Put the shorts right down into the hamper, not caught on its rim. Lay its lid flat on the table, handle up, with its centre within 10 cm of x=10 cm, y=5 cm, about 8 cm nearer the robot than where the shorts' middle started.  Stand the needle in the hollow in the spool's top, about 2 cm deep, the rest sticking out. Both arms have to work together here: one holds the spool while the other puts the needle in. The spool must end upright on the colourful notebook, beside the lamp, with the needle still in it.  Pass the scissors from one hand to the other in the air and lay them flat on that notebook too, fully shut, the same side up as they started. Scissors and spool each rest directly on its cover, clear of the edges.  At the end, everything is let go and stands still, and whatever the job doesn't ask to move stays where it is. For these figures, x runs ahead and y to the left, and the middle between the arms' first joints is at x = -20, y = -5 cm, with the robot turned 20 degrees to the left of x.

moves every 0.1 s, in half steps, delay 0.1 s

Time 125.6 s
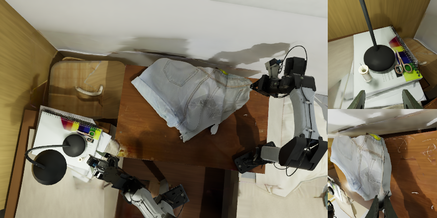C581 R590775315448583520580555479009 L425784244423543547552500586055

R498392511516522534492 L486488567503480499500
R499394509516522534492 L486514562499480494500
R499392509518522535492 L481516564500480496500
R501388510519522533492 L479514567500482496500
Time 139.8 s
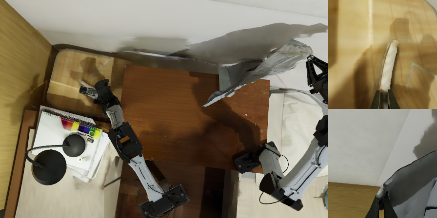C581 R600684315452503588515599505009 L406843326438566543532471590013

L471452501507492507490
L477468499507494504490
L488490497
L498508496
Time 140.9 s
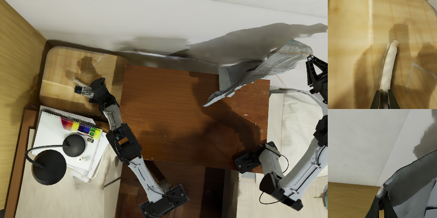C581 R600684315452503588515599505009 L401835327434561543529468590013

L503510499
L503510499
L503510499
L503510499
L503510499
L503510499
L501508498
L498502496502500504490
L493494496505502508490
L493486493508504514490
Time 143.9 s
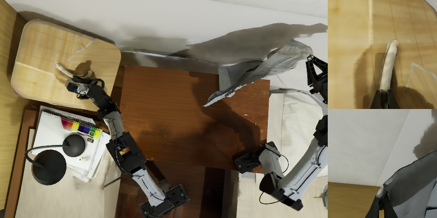C581 R600684315452503588515599505009 L399786327421518559550462578013

L527400479500496496490
L540406490503498495490
L547412497504500493490
L559422500505500492490
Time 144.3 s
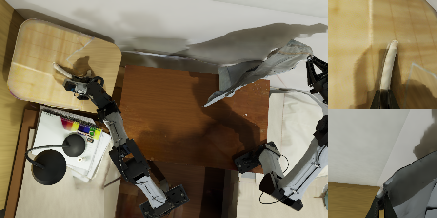C581 R600684315452503588515599505009 L402777324421524557547464581013

L568428501505498492490
L580436494507498493490
L589446488509496494490
L575456483509496494490
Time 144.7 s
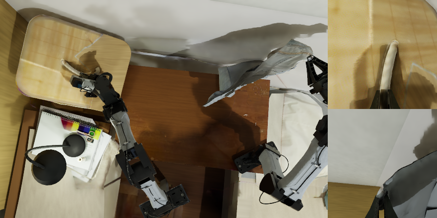C581 R600684315452503588515599505009 L413772326424529557546462580013

L573466478506494494490
L573474471504494493490
L581478466503492492490
L558472475505494496490
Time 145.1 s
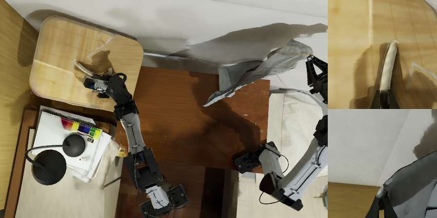C581 R600684315452503588515599505009 L426772325425533558544460580013

L559470474505494496490
L564476467503492495490
L572482461500490493490
L556478472503492495490
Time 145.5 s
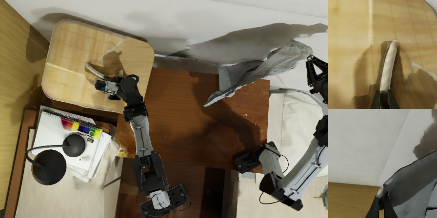C581 R600684315452503588515599505009 L437773322427538557543460581013

L557480470503494495490
L560484462502492494490
L569490454497490493490
L553484465502492497490
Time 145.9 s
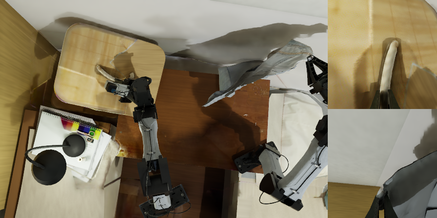C581 R600684315452503588515599505009 L449774320429543556541460582013

L552486462502492497490
L553492453499490494490
L562498444494490494490
L546490458499492497490
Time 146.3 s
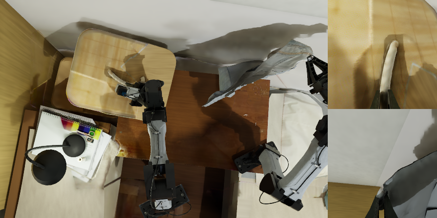C581 R600684315452503588515599505009 L460777316432549554539462584013

L545490455499492497490
L546494446498490496490
L554500435493488496490
L540496452499490497490
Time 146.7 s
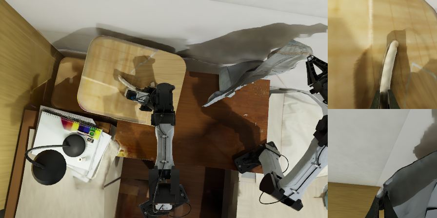C581 R600684315452503588515599505009 L470779310435555552538464585013

L538496451501490498490
L539500442498488499490
L548506429494490498490
L533498448497490501490
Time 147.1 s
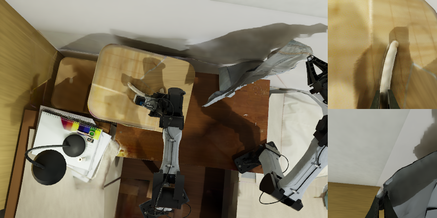C581 R600684315452503588515599505009 L480782304437560549536466587013

L532500447498490499490
L533504440498490499490
L544510431496490500490
L532504447499492502490
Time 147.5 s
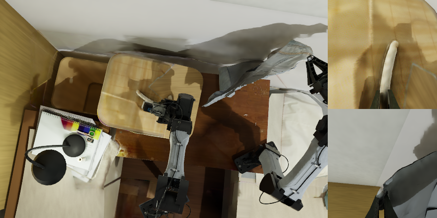C581 R600684315452503588515599505009 L488785296440566546533469589013

L528508449499490502490
L529512440497490501490
L538520429494492498490
L527514446497494501490
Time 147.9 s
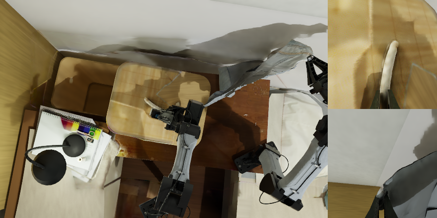C581 R600684315452503588515599505009 L496789289443570543531471590013

L525520450497492501490
L525530442494492501490
L531542432493494500490
L519534444493496503490
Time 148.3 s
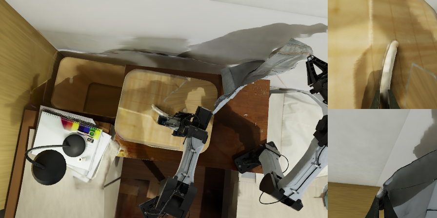C581 R600684315452503588516599505009 L504793283446573541529470591013

L512538448492494505490
L504540453493494507490
L503544454493496507490
L500546455490498508490
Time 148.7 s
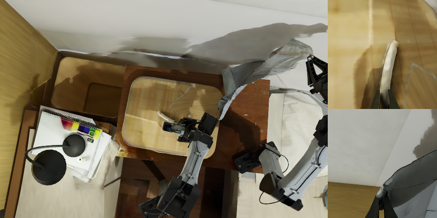C581 R600684315452503588516599505009 L510798277449577540526470592013

L493536467492498509490
L487536475492498512490
L484536480493498515490
L482538479493498515490
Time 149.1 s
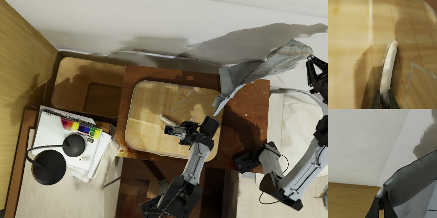C581 R600684315452503588515599505009 L512802275451578539525470592013

L481532478492500516490
L478530479492500516490
L480534480492500516490
L481538478490500515490
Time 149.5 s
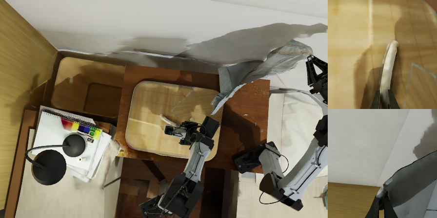C581 R600684315452503588515599505009 L512804275450577539525469592013

L482538477491500513490
L483532475491500511490
L483528475489500510490
L483526475489500510490
